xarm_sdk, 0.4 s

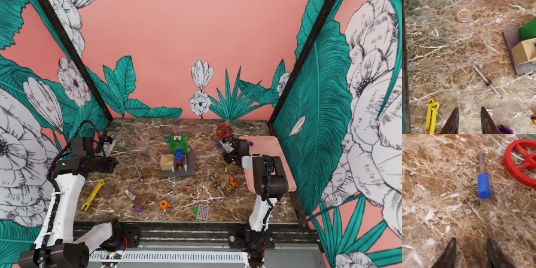R 450 -218 24, 63 38 -68, 58 -81 9, 35. L 264 327 218, 55 -8 -83, -16 -99 -1, 28. Camera -122 -60 910, 63 -1 -78, 1 -100 2
right.set_servo_cartesian([450.0, -217.9, 24.2, 172.8, -46.4, 40.8])
right.set_gripper_position(326)
left.set_servo_cartesian([263.8, 326.9, 218.5, -179.0, -33.9, -9.6])
left.set_gripper_position(256)

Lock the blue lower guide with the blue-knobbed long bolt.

right.set_servo_cartesian([462.4, -221.7, 52.9, 160.3, -65.6, 53.5])
right.set_gripper_position(324)
left.set_servo_cartesian([269.5, 323.7, 221.3, -180.0, -35.1, -10.2])
left.set_gripper_position(255)
